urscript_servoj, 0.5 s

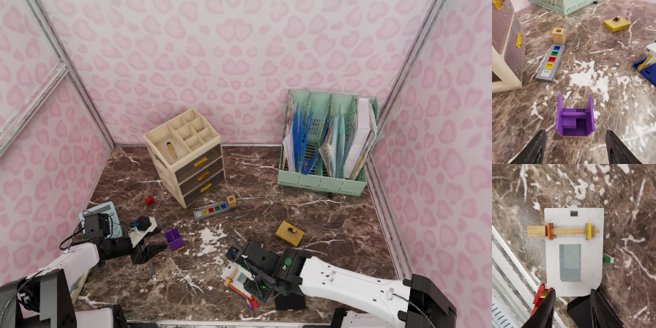R joints 63 72 47 -46 3 5, 128 -71 107, 19 28 -94, 84 -55 1, 39. L joints 17 76 28 -21 57 65, 254 231 95, 42 -75 -50, -87 -49 1, 61. Camera -103 -57 912, 63 2 -77, 1 -100 -1
servoj([1.1070, 1.2523, 0.8170, -0.7956, 0.0462, 0.0919]) # right
rq_move(150) # right
servoj([0.2914, 1.3202, 0.4870, -0.3587, 1.0032, 1.1278]) # left
rq_move(93) # left

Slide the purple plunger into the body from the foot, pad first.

rq_move(149) # right
servoj([0.2090, 1.3539, 0.4460, -0.1730, 0.9660, 0.9945]) # left
rq_move(92) # left
